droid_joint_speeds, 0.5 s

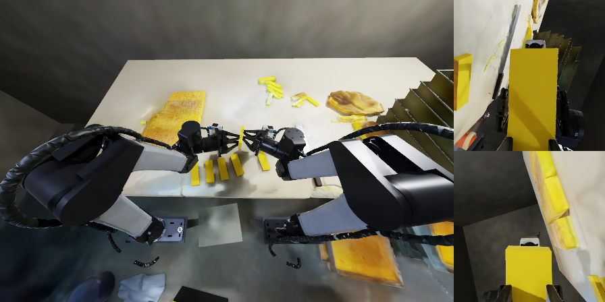R joints 7 100 23 67 -48 97, 345 -79 133, 56 82 -12, -28 5 -96, 28. L joints -28 106 36 59 48 -98, 312 -54 144, 24 -96 -12, 28 -5 96, 28. Camera 45 -15 571, 46 1 -89, 0 -100 -1

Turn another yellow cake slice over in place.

[0.00, 0.00, 0.00, 0.02, 0.00, 0.00, 0.78, 0.07, -0.07, -0.08, 0.03, 0.04, 0.03, 0.36]
